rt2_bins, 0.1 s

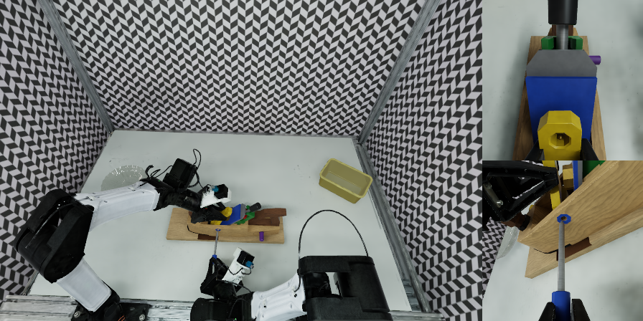R 137 27 72, 87 35 -35, -1 -69 -73, 13. L 276 15 104, 1 -79 -61, -100 -1 0, 26. Camera -110 -51 817, 65 2 -76, 4 -100 1

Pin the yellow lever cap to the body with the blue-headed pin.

0 128 128 128 128 128 128 255 128 128 128 128 128 128 255
